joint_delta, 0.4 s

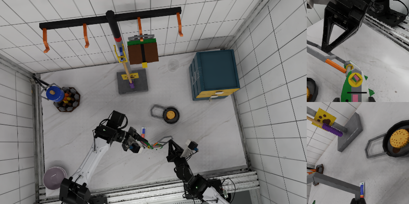R joints 42 51 13 15 25 65, 266 -163 140, 90 24 -35, -13 -63 -77, 4. L joints -30 118 94 -59 63 98, 277 -30 167, -41 -79 -45, -80 55 -23, 27. Camera 283 -74 1164, 19 -3 -98, -14 -99 0

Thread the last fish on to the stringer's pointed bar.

R500500500500500500496 L503497513512517504490
